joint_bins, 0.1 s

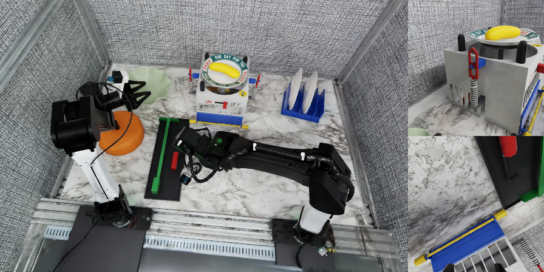R joints 69 102 80 -45 26 -90, 220 57 147, 54 18 -82, 34 85 40, 31. L joints 20 114 50 69 77 -5, 429 285 192, 53 -85 2, -85 -53 0, 50. Camera -161 22 871, 51 3 -86, 9 -100 1

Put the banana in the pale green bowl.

127 119 120 134 133 136 83 128 128 128 128 128 128 136
